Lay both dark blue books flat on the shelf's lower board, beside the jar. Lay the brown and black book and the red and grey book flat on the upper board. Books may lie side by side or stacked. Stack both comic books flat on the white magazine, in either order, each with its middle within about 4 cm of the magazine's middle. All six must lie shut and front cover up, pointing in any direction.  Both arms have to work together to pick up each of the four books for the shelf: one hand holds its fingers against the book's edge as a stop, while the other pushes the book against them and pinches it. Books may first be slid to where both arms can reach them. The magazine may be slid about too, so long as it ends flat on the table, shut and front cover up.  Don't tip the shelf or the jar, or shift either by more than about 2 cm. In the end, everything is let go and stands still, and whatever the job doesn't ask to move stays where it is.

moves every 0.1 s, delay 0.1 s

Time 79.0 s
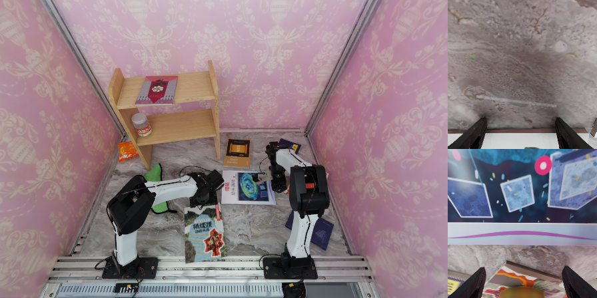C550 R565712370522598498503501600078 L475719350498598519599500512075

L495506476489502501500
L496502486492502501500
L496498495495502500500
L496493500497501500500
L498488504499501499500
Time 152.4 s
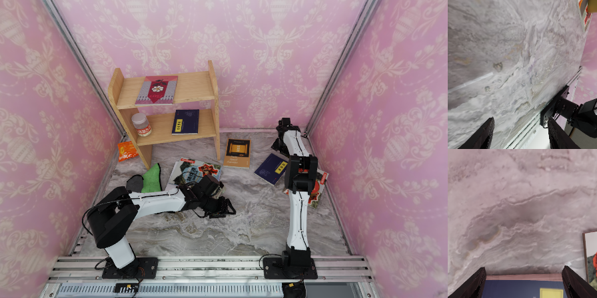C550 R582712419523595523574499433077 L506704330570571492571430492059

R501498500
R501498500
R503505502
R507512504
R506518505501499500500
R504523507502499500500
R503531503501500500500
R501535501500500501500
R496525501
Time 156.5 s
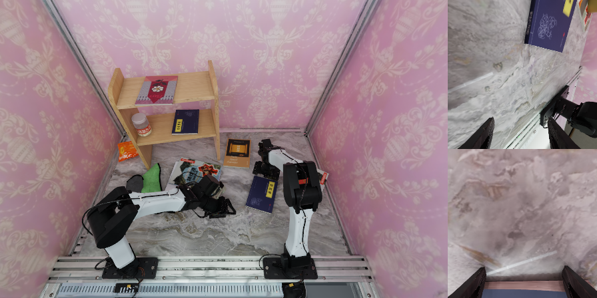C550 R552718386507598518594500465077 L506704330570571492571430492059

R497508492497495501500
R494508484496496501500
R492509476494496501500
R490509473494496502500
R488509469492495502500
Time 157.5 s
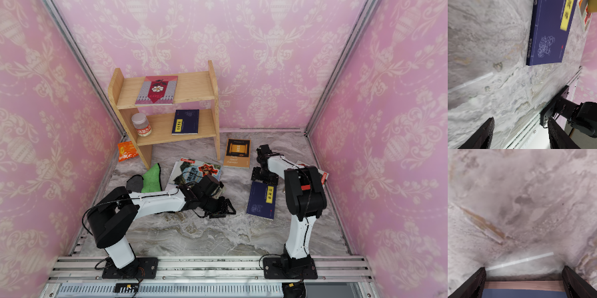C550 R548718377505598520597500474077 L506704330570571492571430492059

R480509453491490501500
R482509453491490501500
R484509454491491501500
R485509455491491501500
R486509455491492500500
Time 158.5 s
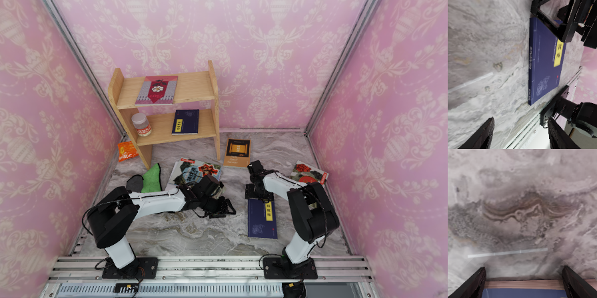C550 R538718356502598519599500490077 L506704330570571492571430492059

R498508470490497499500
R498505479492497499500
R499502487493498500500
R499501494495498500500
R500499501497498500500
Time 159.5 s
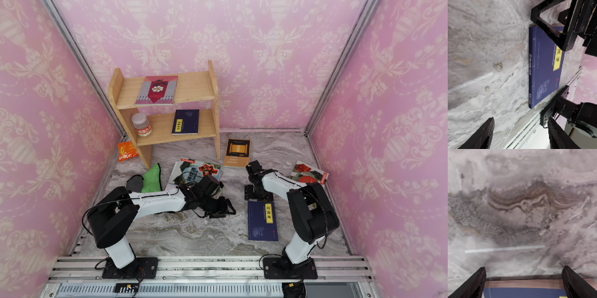C550 R538717355503599516600499493077 L506704330570571492571430492059

R497498504502500501500
R497498504
R498498502
R499498503
R499498503
R498498503
R498498503
R498498503
R499498503
R499498503
R499498503
R499498503
R498498503
R498498502
R499498502
R499498502
R500488499499502502500
R501477496498504502500
R501470495497508504500
R501465495498513507500
R506479486494521509500
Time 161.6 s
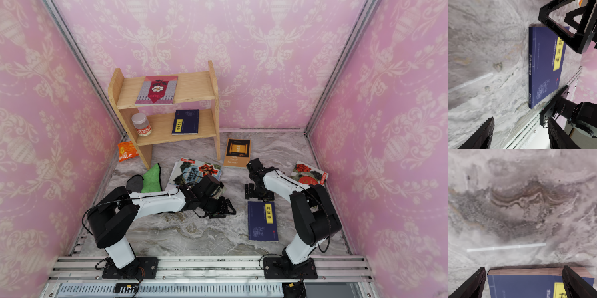C550 R538711355501599516599501488077 L506704330570571492571430492059

R511492475490527510500
R515498467486536512500 L503499502
R518499463484543515500 L506498503501500500500
R519497462483550517500 L510499503
R519495463483554518500 L514499504
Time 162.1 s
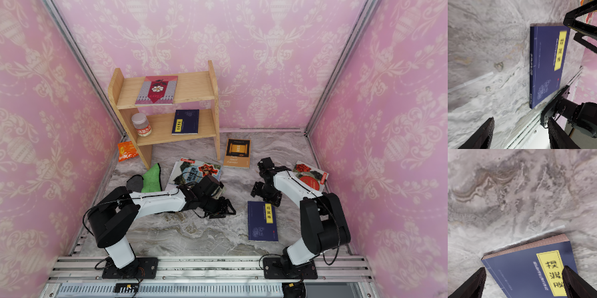C550 R546709347492600506584510446077 L506705329569572491572431492059

R516496463482554519500 L521499506
R514497463482554519500 L526500507
R512499464482552519500 L532502508502499499500
R510500465482551519500 L535502508503500498500
R508500469485544517500 L535502509503500498500
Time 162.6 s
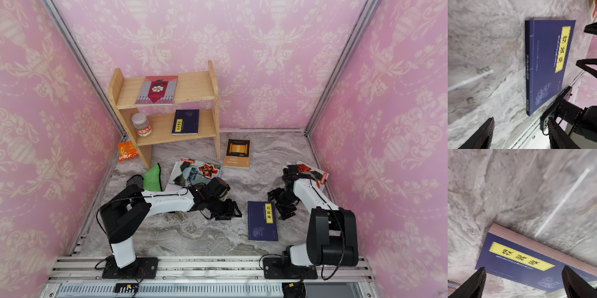C550 R556709335474596501527508404077 L515708328568573488572431491059

R506499473487538515500 L532501508503500498500
R502499479490527511500 L526499508503499498500
R500499484492519509500 L521498508502499498500
R497499488495511506500 L514496508502498499500
R496498491496505505500 L510495509503498498500
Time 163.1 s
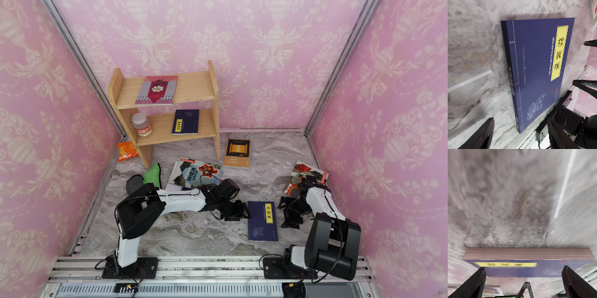C550 R560710328464593503491500400077 L523711328568572486572431490059

R497497496498501503500 L504495507502498499500
R498497500499499501500 L500495506
R498497500 L500495506
R498497500 L500495506
R499497500 L500495506
R499497500 L500495506
R499497500 L500495506
R499497500 L501495504
R499497500 L501495503
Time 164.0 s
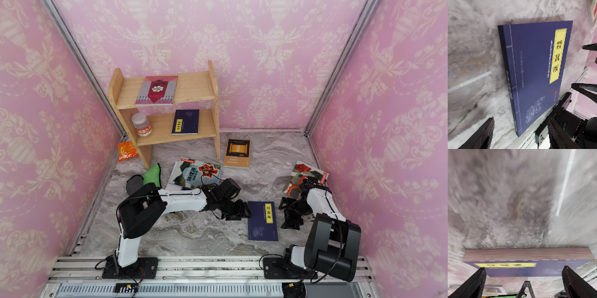C550 R561710328464593504490500400077 L523711329567573487572431490059

R498498499 L501495503
R498499498 L501495503
R498500498 L501495502
R498500498 L501495502
L501495502
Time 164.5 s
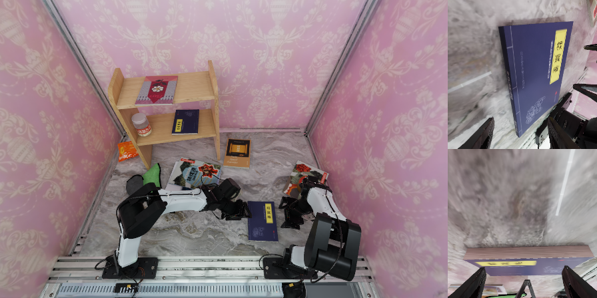C550 R561709328464593503490499400077 L523711329568573488572431490059

L501495502
L501495502
L501495502
L501495502
R500506500 L502501500
R502512502501499500500 L503507498500499500500
R503518503 L503512498
R503522503 L502517498
R503522501 L499525497499499504500
R502521501 L495534495498499506500
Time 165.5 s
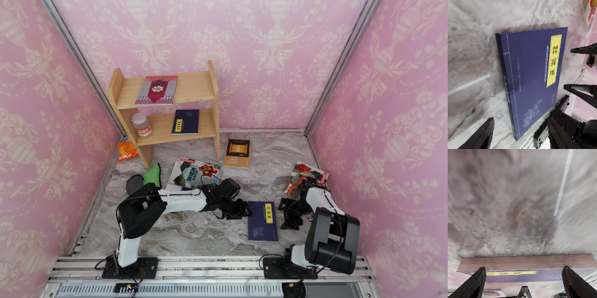C550 R561714328463593501492498400077 L524710330569571490571430490059

R502517500 L491538492496499508500
R502515500501499500500 L488539490495500510500
R502512499 L494528493496500508500
R502510498 L497525495497500507500
R502507497 L500524493496501507500
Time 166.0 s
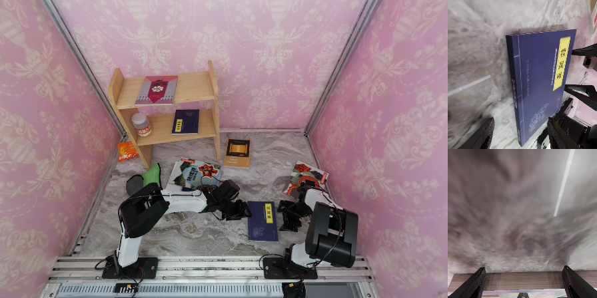C550 R561718328462593501493498400077 L524713330569572491572431491059

R502505497499500500500 L504523491496501506500
R502505497 L508523491496501506500
R502505497 L509523490496501506500
R502505497 L512522490497501506500
R501505497 L513522490497501506500
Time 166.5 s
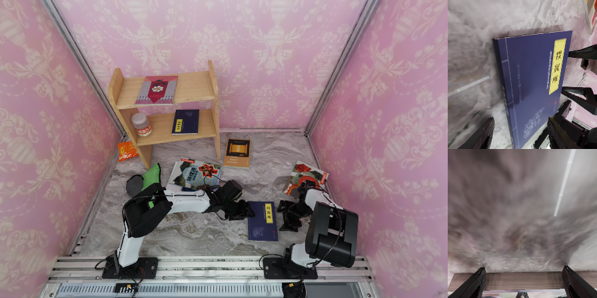C550 R561718328462592502493499400077 L528713330569572491571430491059

R501505497 L513522490497501506500
R501505497 L513522491497501506500
R501506497 L510522492497501505500
R500507497 L508521492497502505500
R500508497 L506519492497502504500
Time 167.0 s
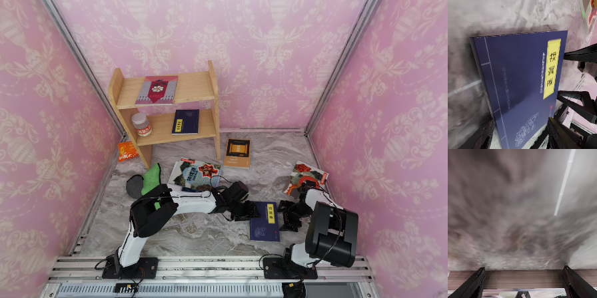C550 R561718328461592502492499400077 L533713330569572491571430490059

R500508497 L507518492497502503500
R500509497 L508516492498502502500
R500510497 L510514493499503501500
R500511496 L511511493499503500500
R499511496499501500500 L512509494499503499500
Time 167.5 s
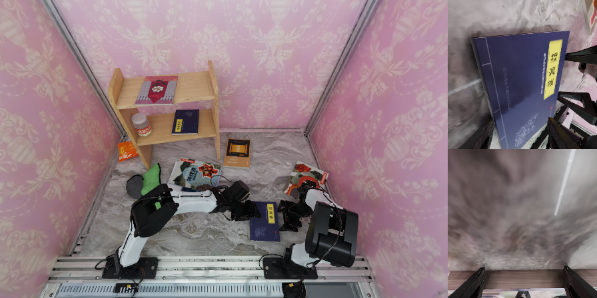C550 R561718328461592502492499400077 L533713330568573491572431491059

R499511496 L512509494500503499500
R499511496 L512509494500503499500
R499511495 L512509494500503499500
R499511495 L512509494500503499500
R499511495 L512509494500503499500
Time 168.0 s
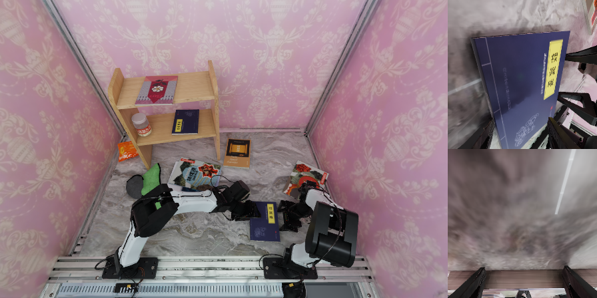C550 R560718328460592502492499400077 L533713330568573491573432492059

R499511495 L511509494500503498500
R499511495 L511509494500503498500
R499511495 L511509494500503498500
R499511495 L511509494500503498500
R499511495 L511509494500503498500
R499511495 L511509494500503498500
R499511495 L511509494500503498500
R499511495 L511509494500503498500
R499511495 L518493493502505492500
R499511495 L525477493504507487500
R499511495 L533472491505508484500
R499511495 L542467489506509481500
R499511495 L547459488507510478500
R499511495 L552451489508511475500
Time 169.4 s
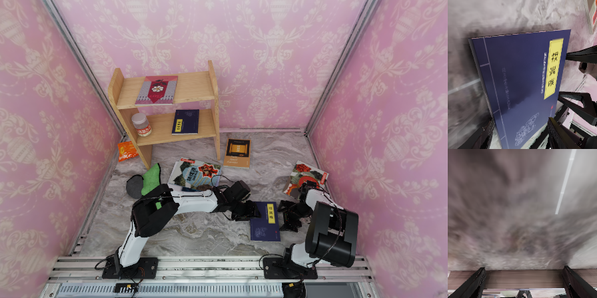C550 R561718328460592503491499400077 L534713330567573490573432492060

R499511495 L554441490511511473500
R499511495 L557432491513512470500
R499511495 L559423491517512469500
R498511495 L562414492521512468500
R498511495 L562415490525511469500
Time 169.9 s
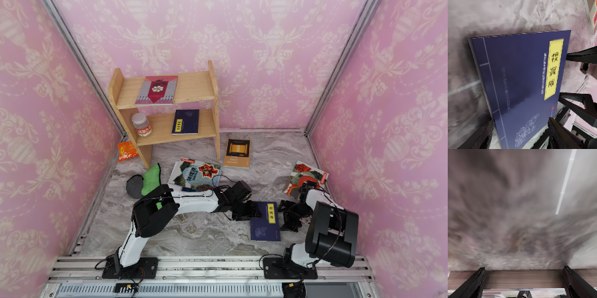C550 R561718329461592503491499400077 L534713330566575493574434489060

R497511495 L561417489529511470500
R497511494 L563411488534512468500
R496511494 L564405487538512466500
R496511494 L563403483542513464500
R494511494 L562401479544515462500
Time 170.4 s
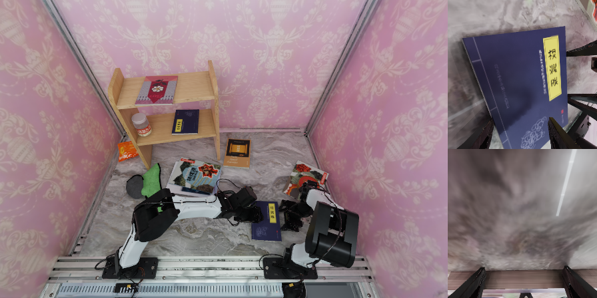C550 R562718329462593503490499401077 L535714329560579510578445470060

R494511494 L559404475541517462500
R494511493 L558408470537518463500
R494511493 L559414469529518465500
R494511494 L561419469521518467500
R494511494 L559424471511511469500
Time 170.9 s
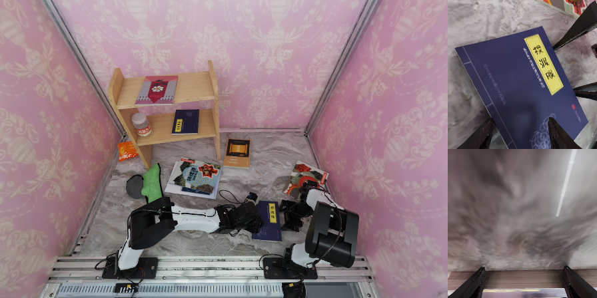C550 R562718329462593503490499400077 L535713327560574531575461447060

R494511494 L558429473504504470500
R494511494 L558432475503495470500
R494511494 L559435477501488470500
R494511494 L559441476501485470500
R494511494 L559451475500483471500
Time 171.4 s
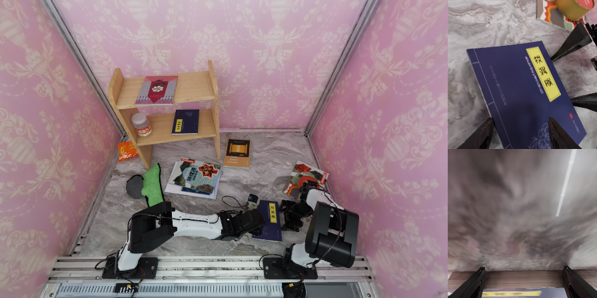C550 R562718329463593503490499400077 L537708328553569549584465458060

R494511493 L561459472499486470500
R494511494 L563463469498490469500
R493511494 L566459464497501466500
R493511494 L570455458495511464500
R493511494 L569450460492519460500
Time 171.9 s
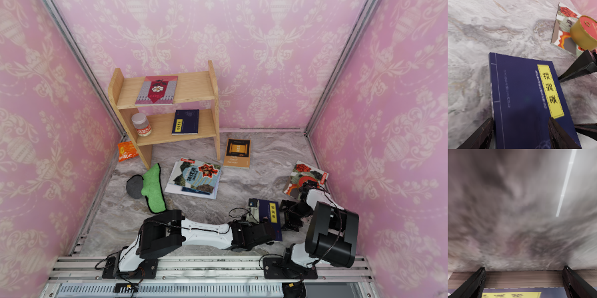C550 R562718329463593503490499400077 L537708329540562568591468475060

R493511494 L568445461491524457500
R493511493 L563442462488526452500
R492511493498498502500 L558435463485528448500
R492511493498498502500 L552430467483527446500
R492511493498498502500 L545426472484524447500
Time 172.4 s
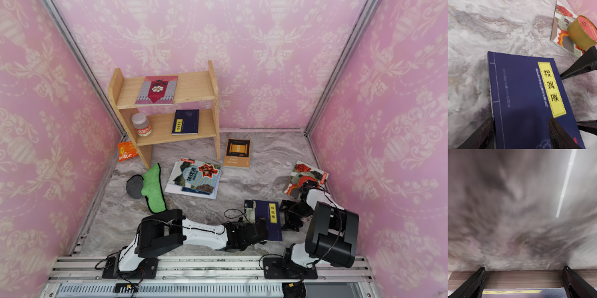C550 R563718329463593503490499400077 L536712329553560561584453473061

R492511493498499502500 L542428475483520450500
R492511493498499502500 L538432478483517453500
R492511493498499502500 L537443479478516457500
R492511493498498502500 L536452480474516461500
R492511493498498502500 L540445485471519461500
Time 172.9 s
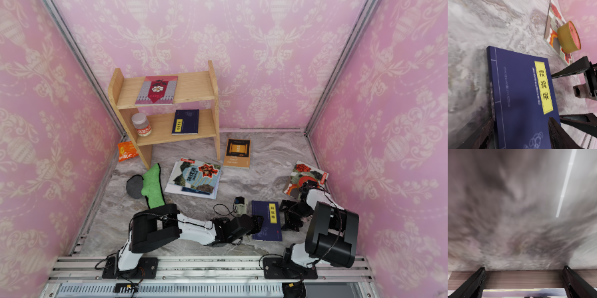C550 R563718329463593503490499400077 L535712329568555548569429484061

R492511493498498502500 L543440489470521461500
R491511493498498503500 L540446490474522466500
R490511492498498503500 L535453491480521472500
R490511492498498503500 L520470493490518485493
R490511492498498503500 L505491495496516498493
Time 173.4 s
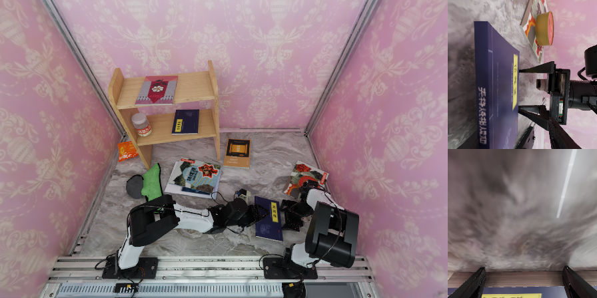C550 R563718329464593503489499401077 L544701329588543520544410499058

R490511492498498503500 L497505498497512507480
R490511492498498503500 L493510498497511513484
R490511492498498503500 L494508500498508516460
R490511492498498503500 L494506502498506517461
R490511492498498503500 L498498503500504510477
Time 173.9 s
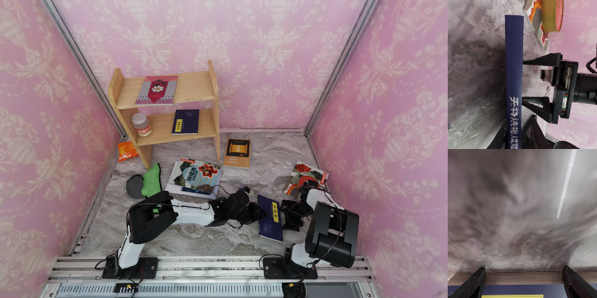C550 R563718329464593503489499401077 L542705329582557509557418497010

R490511492498498503500 L506487504500502501491
R490511492498498503500 L504490502501502498490
R490511492498498503500 L504490502501502497490
R490511492498498503500 L504491502501502497490
R490511492498498503500 L504490502501502497490
R490511492498498503500 L504490502501502497490
R490511492498498503500 L504491502501502497490
R490511492498498503500 L504491502501502497490
R490511492498498503500 L504491502501502497490
R490511492498498503500 L504490502501502497490
R490511492498498503500 L504491502501502497490
R490511492498498503500 L504491502501502497490
R490511492498498503500 L504490502501502497490
R490511492498498503500 L504491502501502497490
R494498490497496502500 L500478508501496495490
R499485488497495502500 L495466515502491493490
R503473492498493500500 L486440524505484489490
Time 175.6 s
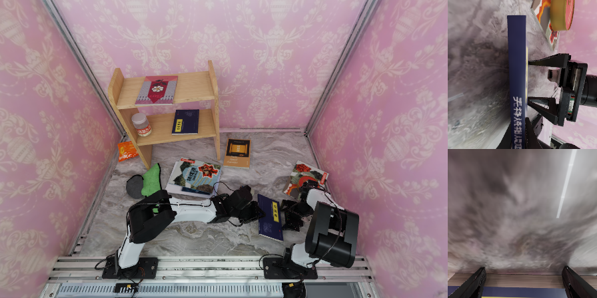C550 R563718328464593502491498400077 L542704329580559509559420499010

R507460499500493499500 L479414531508479484490
R512464522507492494500 L464402541511471479490
R514474537512490490500 L453403549512465477490
R509485550514485487500 L432422553510458479490
R504490560516480484500 L418437556509453481490
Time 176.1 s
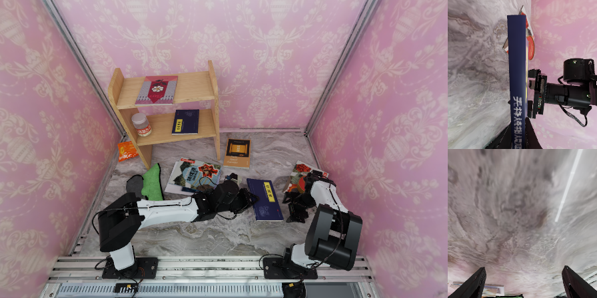C550 R566707337469595505502506400077 L529675340582541539542410506010

R501488578521474480494 L407446555508451483490
R501485591525470477494 L403447553508450484490
R498483601528469475495 L402445550508450484490
R496482604529469475500 L401447546508451484490
R491483603529470475500 L403444544509452484490
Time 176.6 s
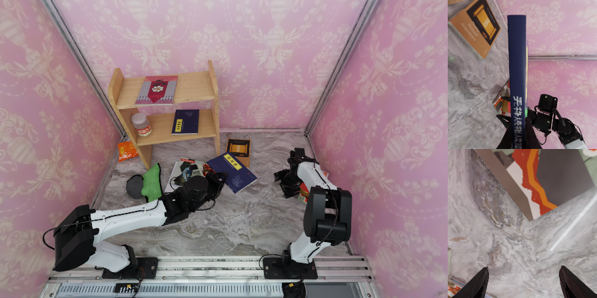C550 R563704368487597520542523412071 L495657359553524582520403516010

R487483603529471475500 L404443542509454483490
R481484603529472475500 L416452544508459486490
R476484602530472475500 L427457547508463487490
R472484601530474475494 L446464557506472489490
R470482600531474475494 L462474566505479492490
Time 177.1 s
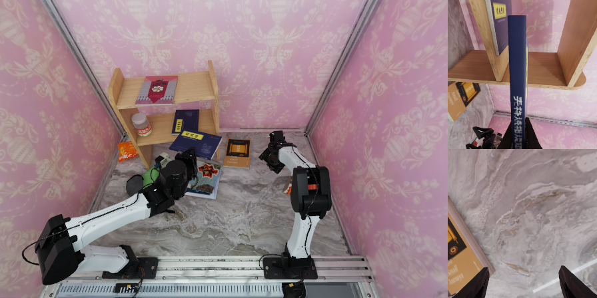C550 R554704403500590543577528443068 L465640378509511599498401511010

R465481600532476475495 L475491578501485496490
R462479598533477475500 L482502584498488500490
R456480593533479476500 L485503586498490500490
R451480589533480477500 L486502586498490500490
R448482583532481478500 L488497571501492498490
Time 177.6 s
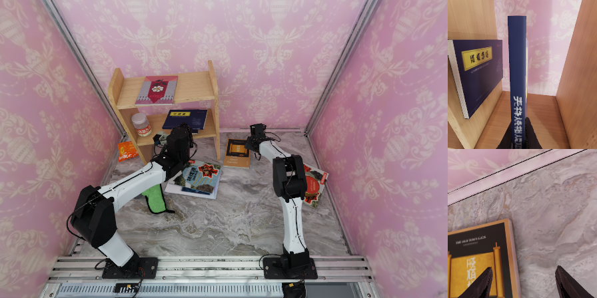C550 R538707436504573568596515478064 L456641413489513599495401512010

R447484578531482480500 L490492558503493497490
R456484563527486485495 L493512534500496499490
R464483551523489489495 L495531520497497501490
R477483536518494493500 L497542508493499503490
R484482528516497497500 L498544505492499504490
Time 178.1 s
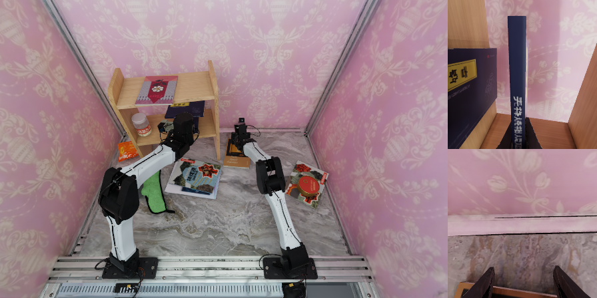C550 R521711458500555584600500500059 L455647428484515598495401514010

R491496515510499499500 L496533503489500507522
R493508507506500500500 L495522501486501509522
R494506504505500500500 L495514499484503513527
R494501504505500500500 L495509499483503516510
R494499503505500500500 L497513498480505520509
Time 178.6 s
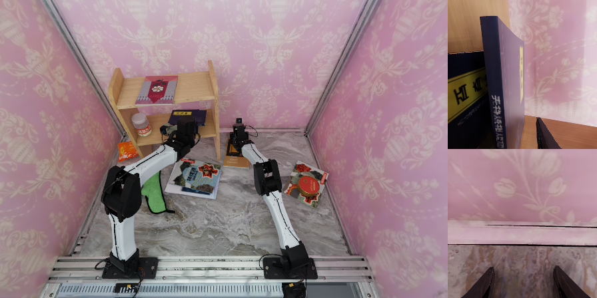C550 R521714460500553585600498501059 L456652428485526595504404527040

R494498503505500500500 L499519496477507523500
R494499503505500500500 L502522492479507521500
R494499503504500500500 L504522487481507518500
R494499502504500500500 L501518483488502511500
R494499502504500501500 L497509482496497504500
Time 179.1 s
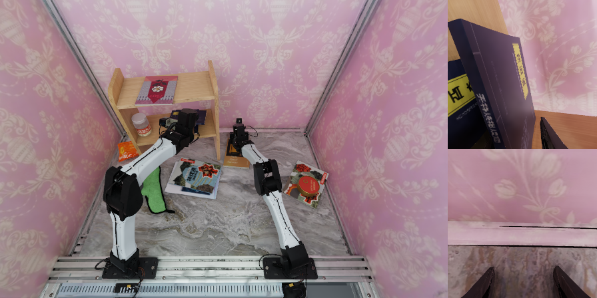C550 R521714460500552586600498501059 L456654426485540591523412542043

R494499502504500501500 L497513471496497504500
R494499502504500500500 L494517459493497505500
R494499502503500500500 L494500462495498504500
R495499502503500500500 L495488470496498503500
R495499502503500500500 L494488483498498502500
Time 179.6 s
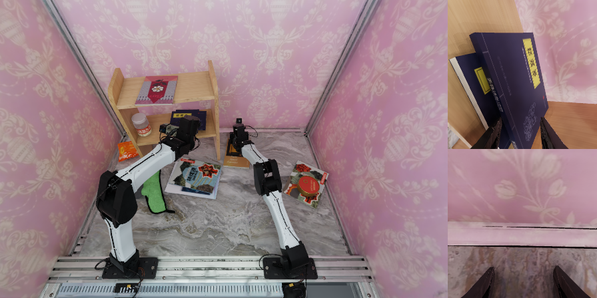C550 R521714461500551586600498501059 L458655416486542590525414544043

R494499502503500500500 L493491489499497502500
R496492504504501502500 L492499495498498503500
R498486505505501503500 L492505497498498503500
R498486505505501503500 L492504497498498503500
R498487505505501502500 L493504497498498503500
R498487505505501502500 L493504497498499503500
R498487505505501503500 L493504497498499503500
R498487505505501503500 L494504496498499503500
R498487505505501502500 L495504496498499503500
R498487505505500502500 L495504496498499503500
R498487505505501502500 L494504496498499503500
R498487505505501503500 L494504496498499503500
R498487505505501503500 L494504496498499503500
R498487505505500502500 L494504496498499503500
R498487505505501502500 L494504496498499503500
R498487505505501503500 L495504496498499503500
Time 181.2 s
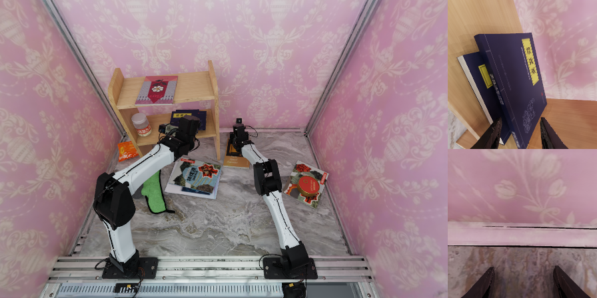C550 R521714461500551586600498501059 L458654415485543589526415545043

R498487505505501503500 L495502497498499503500
R498487505505500502500 L495500497
R498487505505500502500 L496499498
R498487505505501502500 L496498498
R498487505505501503500 L496498498
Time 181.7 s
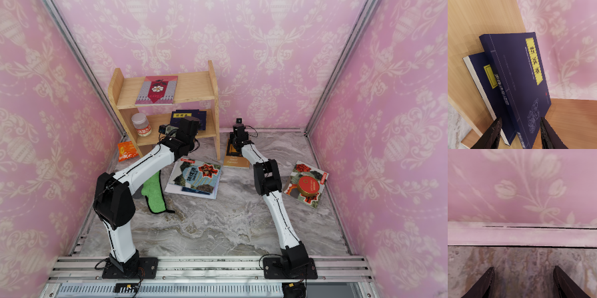C550 R521714461500551586600498501059 L457656414485544588528416547043

R498487505505501503500 L496498498
R498487505505501502500 L496498498
R498487505505500502500 L496497498
R498487505505501503500 L496497498
R498487505505501503500 L496497498
R498487505505501502500 L496497498
R500496508504500502500 L496497499
R503504511503499502500 L496497499
R502507516505499502500 L497497499
R500510518506499503500 L497496499
R500521509503500501500 L497497499
R500531498498500500500 L497497499
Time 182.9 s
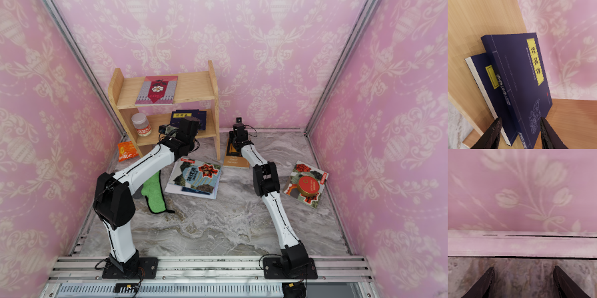C550 R520714465498546589600500502059 L457656414485544588528416547043

R498546485492501498500 L497496497501498500500
R496561477487502497500 L497496495502497499500
R500583454473502494500 L497496487501496499500
R501608431460502490500 L497497480501496499500
R496607425456500491500 L503497467501498499500
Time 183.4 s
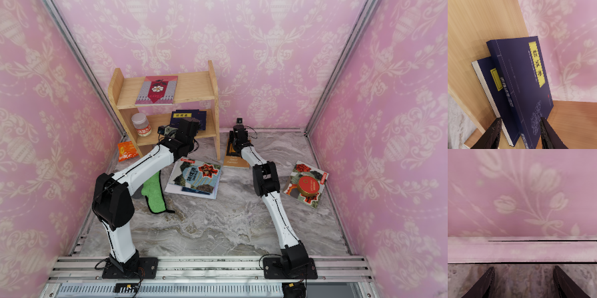C550 R520714463500545589600502499059 L456656412482544588527416547043

R492604425457498491500 L508497456501500498500
R488602421457495491500 L520504450498509498500
R485601416456492492500 L529510450496518498500
R484599412455491492500 L536524451492527499493
R483598409455489491500 L542535453489534500493
